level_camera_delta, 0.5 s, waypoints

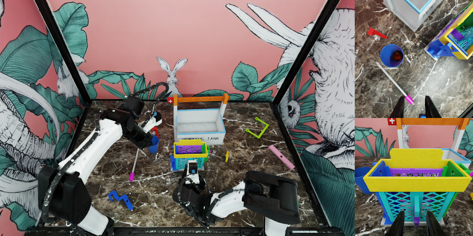R 64 778 383, -3 19 98, 100 0 2, 29. L -113 687 450, 30 92 25, 71 -4 -71, 26. Camera 887, 1 76 64, 100 -1 0

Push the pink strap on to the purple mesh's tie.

R482404511491496503501 L500500500500500500501
